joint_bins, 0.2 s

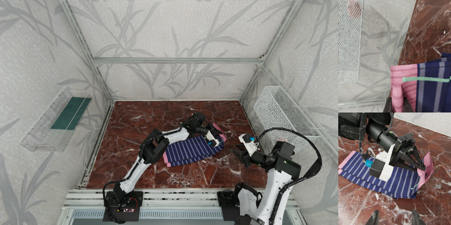R joints -37 43 51 -75 -54 -61, 187 -273 232, 67 51 -54, 59 -80 -1, 36. L joints -49 138 105 11 44 90, 329 -254 135, -9 -96 -27, -27 29 -92, 12. Camera -114 49 887, 63 1 -77, 1 -100 -1

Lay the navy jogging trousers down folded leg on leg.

128 128 128 128 128 128 103 122 163 179 103 120 131 0
